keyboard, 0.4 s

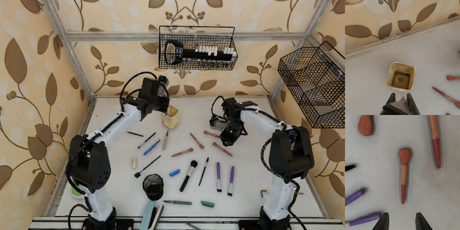R 257 770 494, -3 100 4, 66 -1 75, 33. L -45 613 620, 33 61 72, 92 -2 -40, 15. Camera 857, -1 75 66, 100 1 0

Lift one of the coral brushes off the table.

R> f1 L> x15
